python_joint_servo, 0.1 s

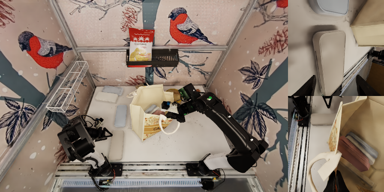R joints 33 81 94 -75 -31 -48, 212 -67 295, 4 65 -76, 100 -3 3, 4. L joints 37 92 50 -76 39 45, 187 314 81, 6 -72 -70, 1 -70 72, 66. Camera -124 58 887, 64 1 -77, 0 -100 -1
right.servo_j([0.581, 1.415, 1.637, -1.302, -0.534, -0.840])
right.gripper.move(0.004)
left.servo_j([0.644, 1.609, 0.877, -1.327, 0.674, 0.787])
left.gripper.move(0.066)

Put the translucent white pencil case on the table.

right.servo_j([0.591, 1.456, 1.695, -1.318, -0.528, -0.832])
right.gripper.move(0.000)
left.servo_j([0.628, 1.527, 0.984, -1.496, 0.643, 0.783])
